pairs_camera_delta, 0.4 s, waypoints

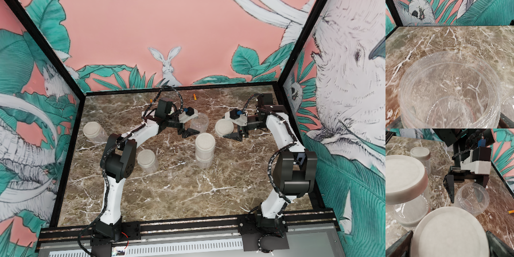R 138 -6 906, -87 15 46, 4 -93 37, 82. L 18 -18 1032, 92 12 37, 9 86 -50, 84. Camera 992, -2 -49 -87

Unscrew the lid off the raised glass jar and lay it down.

R: position x=+13 y=+51 z=+111 rotation rx=-6.5 ry=+5.2 rz=+13.9 grip=-17 | L: position x=+31 y=-41 z=+9 rotation rx=+0.5 ry=+2.9 rz=-11.6 grip=-19
